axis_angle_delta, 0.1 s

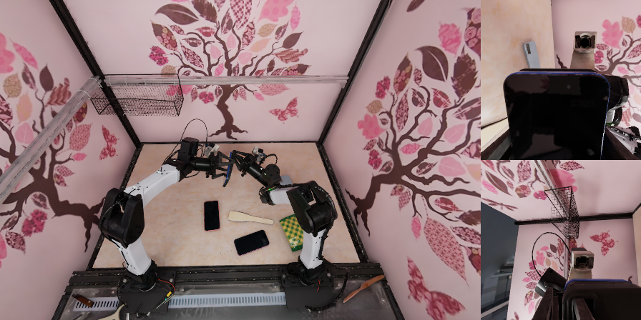R 425 -35 264, 59 76 27, 6 30 -95, 16. L 381 -7 230, 10 -94 -33, -6 -34 94, 74. Camera -127 -41 893, 64 -2 -77, -3 -100 0

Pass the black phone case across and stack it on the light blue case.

right position: -0.1 0.0 -0.1; rotation: 0.58 0.43 -0.69 0.9; gripper: 1.5
left position: -2.0 -2.3 0.3; rotation: 0.01 0.00 -1.00 3.4; gripper: 6.3
